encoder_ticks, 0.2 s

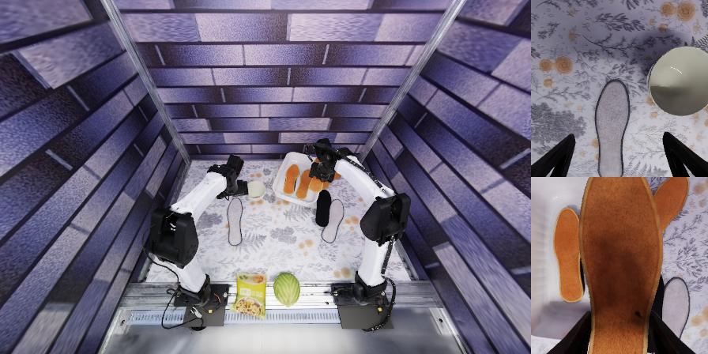R joints 16 116 110 -64 11 33, 461 -209 169, 39 -10 -92, -33 -94 -4, 59. L joints -17 102 86 -58 -7 -26, 386 209 138, 32 6 -94, 16 -99 0, 94. Camera -56 59 798, 64 0 -77, -1 -100 0
2232,3370,3304,1322,2176,2429,59,1854,3212,3025,1392,1968,1753,94

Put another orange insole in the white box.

2263,3529,3520,1271,2219,2510,56,1877,3241,2903,1493,1994,1776,94
